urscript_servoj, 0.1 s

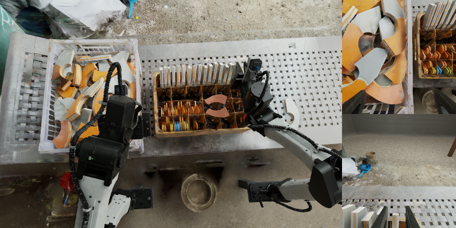R joints 24 100 58 30 24 4, 493 -163 216, 98 0 -18, 1 -100 1, 26. L joints -16 78 100 -84 -8 -14, 276 254 311, 48 1 -87, 0 -100 -1, 94. Camera 139 141 914, 24 -3 -97, -5 -100 2
servoj([0.4236, 1.7367, 1.0086, 0.5300, 0.4111, 0.0636]) # right
rq_move(186) # right
servoj([-0.2825, 1.3556, 1.7383, -1.4672, -0.1417, -0.2466]) # left
rq_move(0) # left

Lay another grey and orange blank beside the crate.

servoj([0.4246, 1.7674, 0.9838, 0.6176, 0.4290, 0.0613]) # right
rq_move(188) # right
